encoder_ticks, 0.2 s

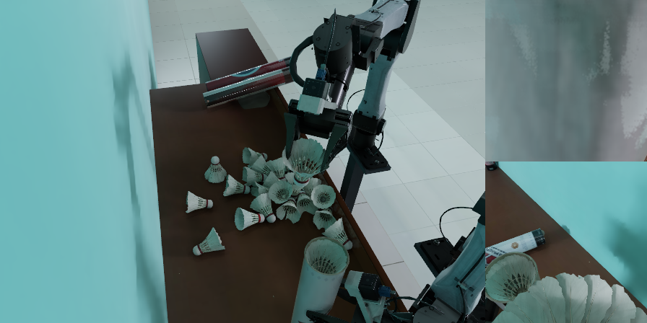R joints 42 98 101 -31 -10 -3, 359 130 483, 53 71 -47, 79 -61 -4, 56. L joints 30 106 24 69 71 12, 347 249 253, 75 -66 -7, -66 -75 2, 66. Camera 552 524 875, -17 -72 -68, -97 23 0
2524,3158,3194,1690,1932,2014,56,2393,3257,2317,2834,2861,2182,66

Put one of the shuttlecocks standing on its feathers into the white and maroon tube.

2560,3187,3227,1737,1972,2031,51,2393,3267,2315,2845,2860,2182,61
